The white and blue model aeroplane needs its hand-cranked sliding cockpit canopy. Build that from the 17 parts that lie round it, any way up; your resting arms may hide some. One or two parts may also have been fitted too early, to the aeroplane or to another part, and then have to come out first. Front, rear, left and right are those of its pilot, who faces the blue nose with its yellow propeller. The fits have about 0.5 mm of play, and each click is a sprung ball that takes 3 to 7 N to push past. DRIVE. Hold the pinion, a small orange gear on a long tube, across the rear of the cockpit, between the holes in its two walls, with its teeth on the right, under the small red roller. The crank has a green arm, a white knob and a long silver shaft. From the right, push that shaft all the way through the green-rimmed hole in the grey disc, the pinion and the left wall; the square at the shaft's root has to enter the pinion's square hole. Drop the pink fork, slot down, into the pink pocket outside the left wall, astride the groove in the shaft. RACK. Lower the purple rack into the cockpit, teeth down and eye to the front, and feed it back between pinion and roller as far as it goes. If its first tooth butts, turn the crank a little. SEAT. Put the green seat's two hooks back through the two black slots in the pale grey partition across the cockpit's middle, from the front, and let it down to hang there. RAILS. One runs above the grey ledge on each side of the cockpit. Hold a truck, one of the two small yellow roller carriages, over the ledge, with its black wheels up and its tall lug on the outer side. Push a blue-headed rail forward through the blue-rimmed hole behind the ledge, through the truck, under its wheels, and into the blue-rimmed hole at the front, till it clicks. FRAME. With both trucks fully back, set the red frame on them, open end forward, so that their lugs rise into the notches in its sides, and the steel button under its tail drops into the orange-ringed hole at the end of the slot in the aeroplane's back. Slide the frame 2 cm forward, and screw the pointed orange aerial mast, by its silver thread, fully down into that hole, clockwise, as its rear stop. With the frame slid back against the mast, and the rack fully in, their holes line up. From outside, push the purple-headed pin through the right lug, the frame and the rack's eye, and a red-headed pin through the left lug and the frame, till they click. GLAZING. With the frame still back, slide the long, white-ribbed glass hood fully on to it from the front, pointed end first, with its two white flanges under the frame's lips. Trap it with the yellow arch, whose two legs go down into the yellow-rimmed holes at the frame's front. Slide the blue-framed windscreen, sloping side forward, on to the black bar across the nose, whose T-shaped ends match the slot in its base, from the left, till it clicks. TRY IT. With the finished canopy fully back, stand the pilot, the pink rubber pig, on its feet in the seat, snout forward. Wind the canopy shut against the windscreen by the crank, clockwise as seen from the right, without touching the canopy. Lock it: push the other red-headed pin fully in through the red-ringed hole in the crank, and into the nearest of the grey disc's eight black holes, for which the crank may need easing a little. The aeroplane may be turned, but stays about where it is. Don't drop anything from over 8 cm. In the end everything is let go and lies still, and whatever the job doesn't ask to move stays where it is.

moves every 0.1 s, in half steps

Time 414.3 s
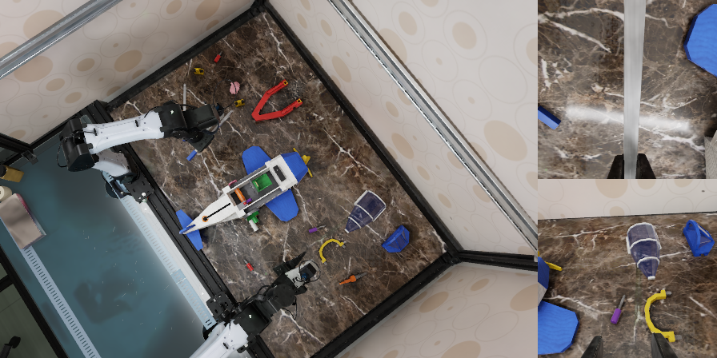C581 R533788237561548563566513426033 L457802327518598500571487431008

R380464564493468534500 L635434439494522427500
R383458564494470533500 L642418432492524418500
R386456559493472530500 L638406427492526415500
R389454558495472528500 L625392418489528416500
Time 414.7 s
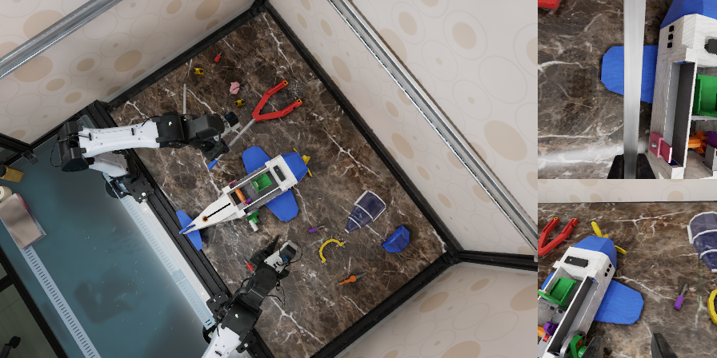C581 R514778250539554574578523442033 L475793318549587495553465423008

R391454560493472527500 L617378412487530415500
R391452562493472527500 L602364406487532415500
R391448562494472525500 L590354402486534413500
R403452556496476522500 L569356407485532421500
